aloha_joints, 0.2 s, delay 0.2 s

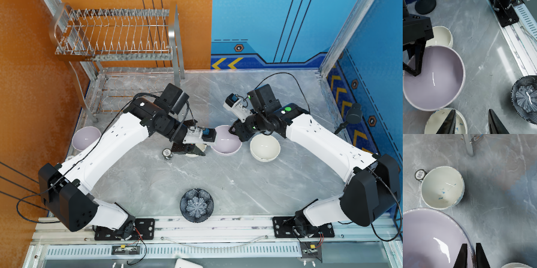R joints 30 83 67 -40 -17 -10, 298 -72 168, 32 51 -80, 74 -66 -13, 10. L joints -37 83 79 -62 35 65, 201 33 218, -8 -66 -75, -95 29 -15, 35. Camera -134 35 862, 51 0 -86, -1 -100 -1
[-0.646, 1.452, 1.373, -1.081, 0.612, 1.138, 0.37, 0.530, 1.456, 1.173, -0.692, -0.297, -0.174, 0.10]

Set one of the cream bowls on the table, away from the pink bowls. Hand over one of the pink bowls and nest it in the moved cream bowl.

[-0.432, 1.199, 1.102, -0.957, 0.479, 0.903, 0.38, 0.184, 1.274, 1.048, -0.771, -0.408, -0.307, 0.00]
